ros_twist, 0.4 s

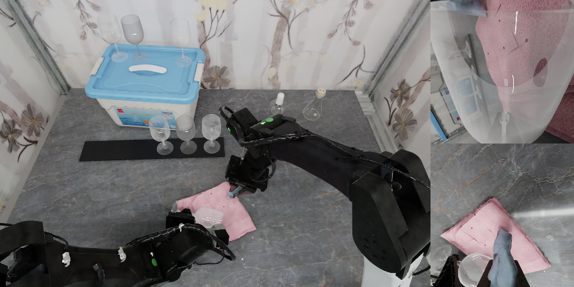R 305 -49 68, -7 28 -96, -24 -94 -25, 21. L 248 84 36, 82 -8 -56, -55 11 -83, 7. Camera -6 -2 712, 58 2 -81, 2 -100 -1

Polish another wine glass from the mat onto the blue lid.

right_twist: {linear: {x: 0.000, y: -0.001, z: 0.000}, angular: {x: 0.01, y: -0.01, z: -0.01}}
right_gripper: {position: 0.000}
left_twist: {linear: {x: 0.051, y: 0.005, z: 0.003}, angular: {x: -0.01, y: -0.02, z: 0.16}}
left_gripper: {position: 0.000}
